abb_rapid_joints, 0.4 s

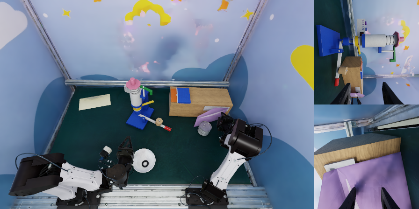R joints -30 115 40 57 -28 89, 436 -478 78, 96 -4 -27, -26 15 -95, 39. L joints -80 83 19 61 -76 -93, 205 72 192, 100 -7 0, 0 -2 100, 48. Camera -131 -47 880, 63 -2 -77, -1 -100 2
T_ROB_R: MoveAbsJ [-30.1,115.2,39.7,57.5,-28.1,88.6], vmax, fine, tool0;
T_ROB_R: g_MoveTo 39.0;
T_ROB_L: MoveAbsJ [-80.3,83.1,18.9,60.9,-76.1,-92.6], vmax, fine, tool0;
T_ROB_L: g_MoveTo 48.4;

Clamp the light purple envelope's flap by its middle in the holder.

T_ROB_R: MoveAbsJ [-29.8,115.1,39.6,58.3,-27.7,88.7], vmax, fine, tool0;
T_ROB_R: g_MoveTo 39.6;
T_ROB_L: MoveAbsJ [-74.6,96.4,21.4,81.1,-60.3,-70.3], vmax, fine, tool0;
T_ROB_L: g_MoveTo 48.7;
